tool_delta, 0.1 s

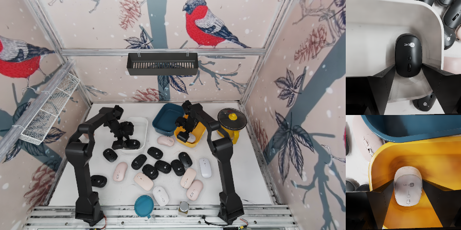R 80 838 556, -17 99 0, 50 9 86, 56. L -276 828 500, 27 95 -13, 0 -13 -99, 53. Camera 878, 0 76 65, 100 0 0

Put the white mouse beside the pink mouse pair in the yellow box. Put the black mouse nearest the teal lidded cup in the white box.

R499501512501498500491 L497499511500500500494
